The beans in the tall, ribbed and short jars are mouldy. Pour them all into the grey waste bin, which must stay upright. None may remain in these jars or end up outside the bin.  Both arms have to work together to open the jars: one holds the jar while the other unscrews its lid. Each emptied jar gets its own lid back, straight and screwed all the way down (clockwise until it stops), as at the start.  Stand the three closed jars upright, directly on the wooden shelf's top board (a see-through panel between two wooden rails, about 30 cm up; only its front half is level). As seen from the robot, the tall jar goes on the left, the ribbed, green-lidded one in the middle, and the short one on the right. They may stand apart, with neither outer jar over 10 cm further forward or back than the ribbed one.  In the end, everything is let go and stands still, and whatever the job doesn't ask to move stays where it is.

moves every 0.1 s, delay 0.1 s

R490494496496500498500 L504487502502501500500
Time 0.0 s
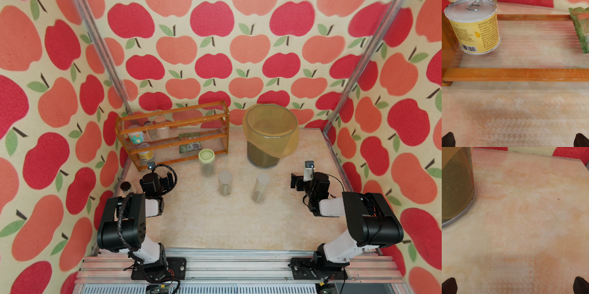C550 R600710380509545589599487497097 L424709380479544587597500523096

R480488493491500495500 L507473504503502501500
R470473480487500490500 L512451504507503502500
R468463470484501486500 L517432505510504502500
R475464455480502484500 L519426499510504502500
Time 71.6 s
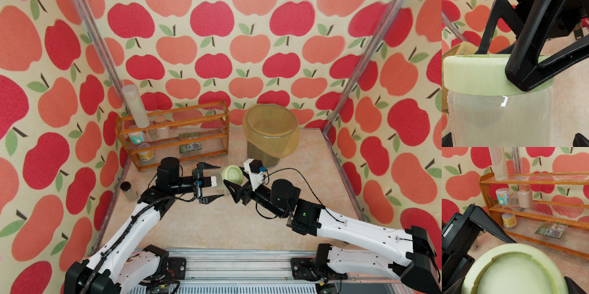C550 R509647339427511567568514572078 L502658340594522525511551415095

R499496499 L508498508501497499500
R499496499 L509499508
R499496499 L509499508
R500496499 L507498507
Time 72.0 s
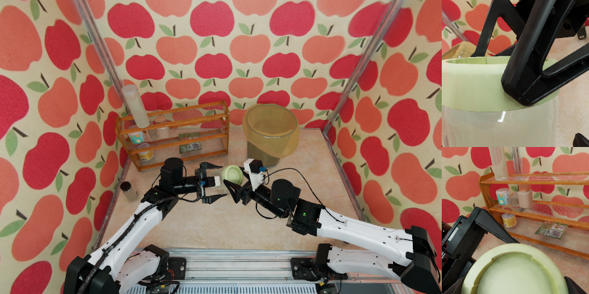C550 R509647339427511567568514572078 L504659341594522526512551415095

R500496499 L504497506
R500496499 L502497505
R499497499 L502497505
R499497499 L502498505
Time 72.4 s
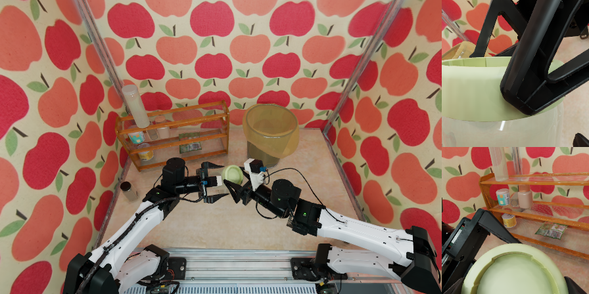C550 R509646339427511567568514572078 L505659341594522527512552415095

R499498500 L502498505
R499498500 L501497505
R499498500 L501497504
R499498500 L501497504
R499498500 L501497504
R499498500 L501497504
R499498500 L501497504
L501498504
L501498503
L500498502
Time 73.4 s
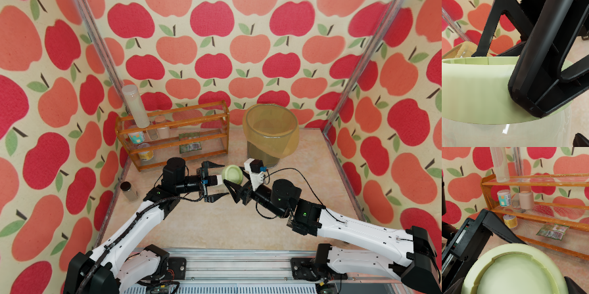C550 R509646339426510567567515573078 L505659342594521527513551415095

hold
hold
L500499501500500499467
L500499501500500499467
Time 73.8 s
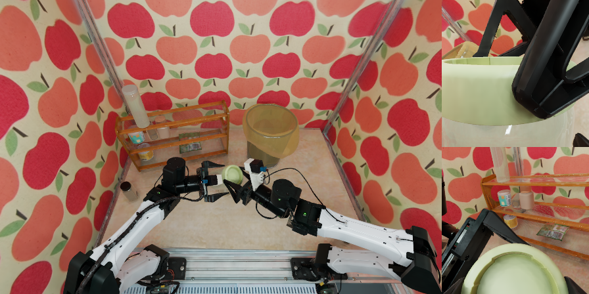C550 R509646339426510566567515573078 L505659342594521528514551415088

L500500500500501500481
L501500499499501500483
L501500499499501500483
L501500499499501500483
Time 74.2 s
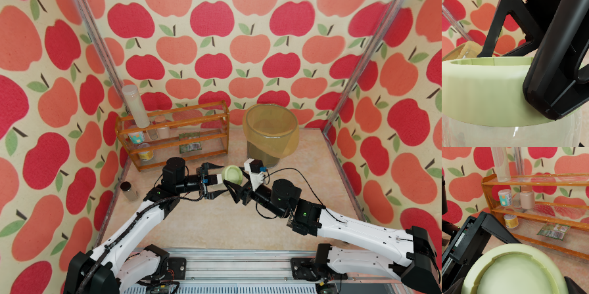C550 R509646339426510566567515573078 L505658343594520529515552416080

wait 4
R500502500505494497490 L500498499501500500490
R499505500509488493490 L500496500
R500506499513483490490 L500494500502500499490
R499507497515480489490 L500492498503501499490
R499508496516479488490 L501490497505502498490
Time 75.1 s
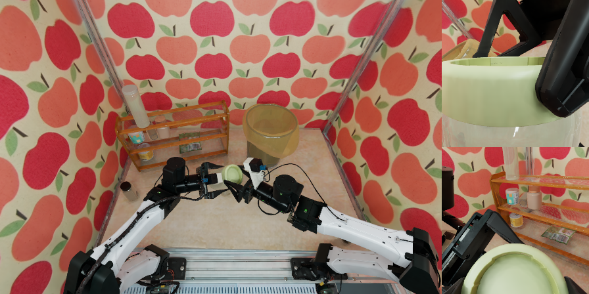C550 R508646339419510558559508580078 L505659343593521530516551415080

R499510495517479487490 L501489497506502498490
R499511496517479487490 L501487497506502498490
R499513496516479486490 L500486498507502498490
R499513497516479486490 L500484498507502497490
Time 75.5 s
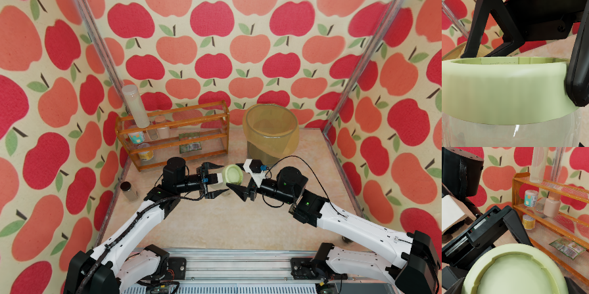C550 R509646339410509542541491591078 L506658343593520529516551415080

R499514497515479485490 L500482498508502497490
R499515497515479485490 L500481497508502497490
R500516497514479484490 L501480497509503497490
R500517497514478484490 L501479496509503496490
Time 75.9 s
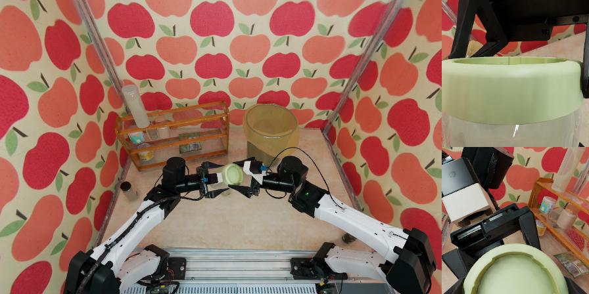C550 R509645339404512524520472594078 L505658344593520530516552416080

R501518496513478484490 L501478495509503496490
R502520496513479484490 L501478494509504496490
R503521495512479484490 L501479493509504497490
R503522495512479484490 L502478492509505496490
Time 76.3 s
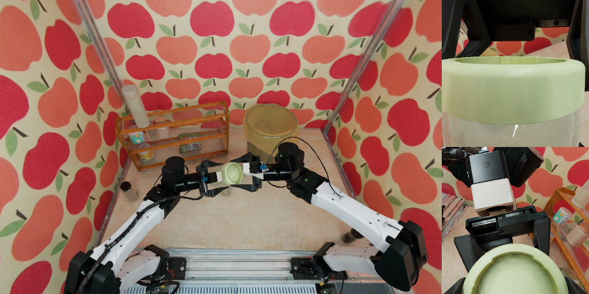C550 R508644339402519506497456590078 L505656345593518532518553417080

R504523496512479484490 L502477491509505496490
R505525495512479483490 L503477490510505496490
R506527494512479482490 L503477489510506496490
R508526493511481483490 L504478488509507497490
